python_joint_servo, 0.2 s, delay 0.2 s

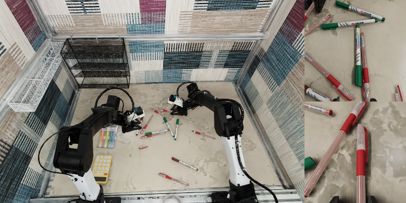R joints 12 143 112 -39 -45 -61, 501 -82 14, 8 74 -67, 99 -15 -5, 31. L joints -10 101 67 -35 44 62, 353 125 107, 12 -73 -68, -99 -17 1, 31. Camera -113 56 880, 63 -1 -78, -3 -100 -1
right.servo_j([0.213, 2.494, 1.950, -0.685, -0.786, -1.068])
right.gripper.move(0.031)
left.servo_j([-0.166, 1.767, 1.175, -0.615, 0.775, 1.080])
left.gripper.move(0.031)

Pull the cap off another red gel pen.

right.servo_j([0.216, 2.510, 1.942, -0.620, -0.769, -1.060])
